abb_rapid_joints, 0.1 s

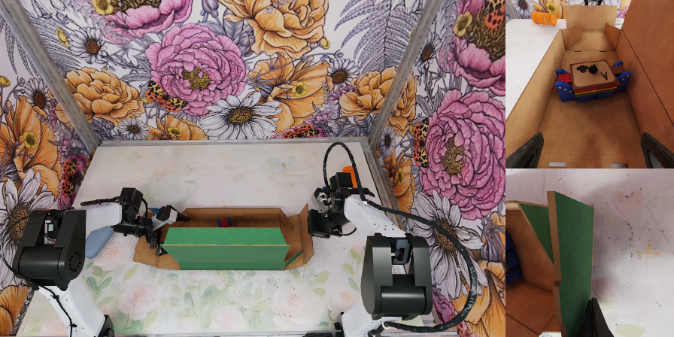R joints -2 92 59 -51 -24 1, 295 -246 80, 12 40 -91, 1 -92 -40, 0. L joints -2 107 55 -35 68 86, 298 137 82, -1 -93 -38, -100 1 0, 91. Camera -119 -69 897, 63 -1 -77, -2 -100 0
T_ROB_R: MoveAbsJ [-2.0,91.5,58.9,-50.6,-23.7,0.8], vmax, fine, tool0;
T_ROB_R: g_MoveTo 0.0;
T_ROB_L: MoveAbsJ [-2.1,107.2,55.3,-35.0,68.3,86.4], vmax, fine, tool0;
T_ROB_L: g_MoveTo 90.9;

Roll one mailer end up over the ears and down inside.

T_ROB_R: MoveAbsJ [11.3,89.7,65.1,-53.1,-6.6,15.7], vmax, fine, tool0;
T_ROB_L: MoveAbsJ [-1.9,107.0,55.2,-34.1,68.0,85.5], vmax, fine, tool0;
T_ROB_L: g_MoveTo 91.3;
